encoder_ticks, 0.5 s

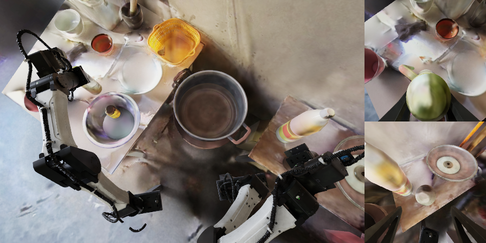R joints -59 34 44 -55 14 7, 68 -422 207, 14 -72 -68, -96 -27 9, 93. L joints 14 125 118 -47 1 0, 548 365 178, 58 13 -81, 23 -97 1, 52. Camera 131 -33 826, 23 1 -97, -16 -99 -5
1378,2435,2550,1420,2211,2129,93,2207,3467,3392,1512,2057,2049,52

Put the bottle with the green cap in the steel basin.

1378,2435,2550,1420,2211,2129,94,2243,3398,3551,1344,2062,2061,12
